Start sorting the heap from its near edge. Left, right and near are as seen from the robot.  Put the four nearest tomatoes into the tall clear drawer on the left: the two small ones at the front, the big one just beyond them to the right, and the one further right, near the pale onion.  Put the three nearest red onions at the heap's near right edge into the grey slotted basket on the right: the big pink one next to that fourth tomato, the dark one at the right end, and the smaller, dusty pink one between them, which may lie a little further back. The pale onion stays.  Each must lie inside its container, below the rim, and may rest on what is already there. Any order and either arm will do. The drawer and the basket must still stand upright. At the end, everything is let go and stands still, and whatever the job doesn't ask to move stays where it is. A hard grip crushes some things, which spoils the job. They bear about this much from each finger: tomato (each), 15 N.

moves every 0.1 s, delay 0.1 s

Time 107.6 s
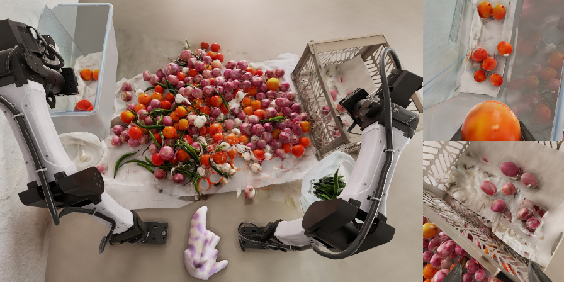C570 R612647335533577555567522429057 L393636343476587543596515523040

L474534507487502504500
L478537506486503505500
L479538505485504505500
L478542505484504505500
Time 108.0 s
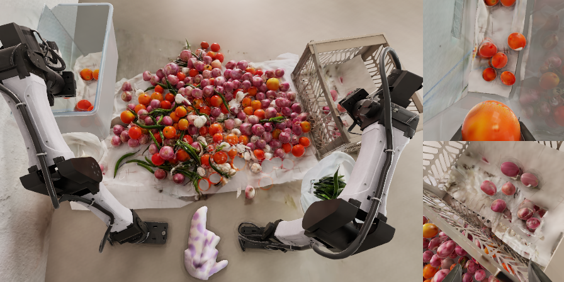C570 R612647335533577555567522429057 L386645346474591534596520519040

L479550504482504504500
L481553502480504504500
L485544500483504504500
L487546497483502502500
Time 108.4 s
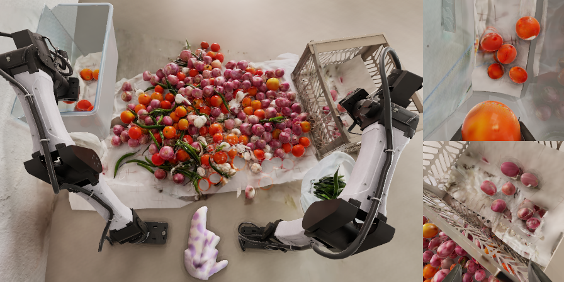C570 R612647335533577555567522429057 L381658347472594521596526511040

L489547494483501501500
L490547493483500500500
L491553489482498499500
L492557486481497498500
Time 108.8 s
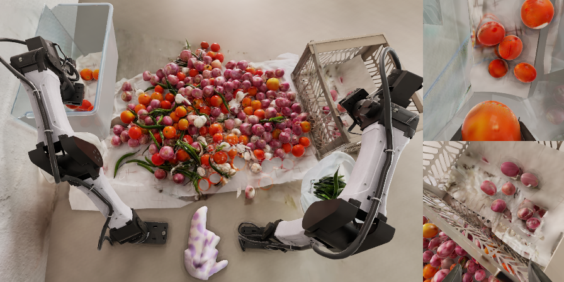C570 R612647335533577555567522429057 L379667347471595510596528506040

L493549486484497498500
L494551484484496497500
L495551483484495496500
L495545485486495497500
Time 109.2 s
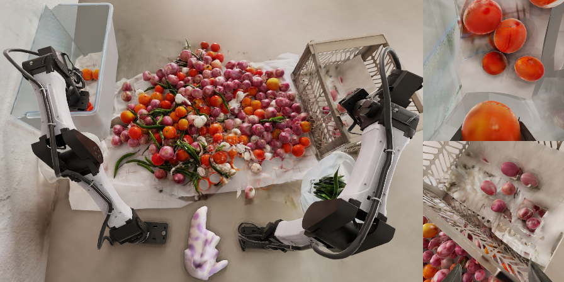C570 R612647335533577555567522429057 L377678345474596499596527504040

L497545484487494497500
L498541484488494498500
L498539485488494498500
L497536487489495498500
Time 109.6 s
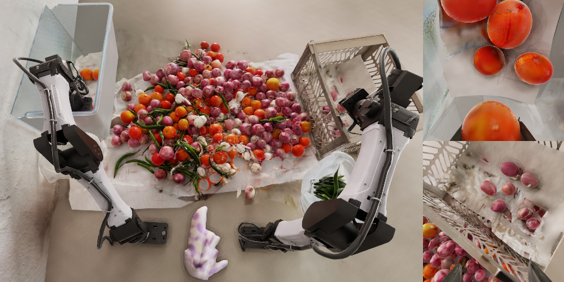C570 R612647335533577555567522429057 L377687342476597490597524505040

L498533487490495498500
L498529487491495499500
L499527487491495499500
L500528487491496499500
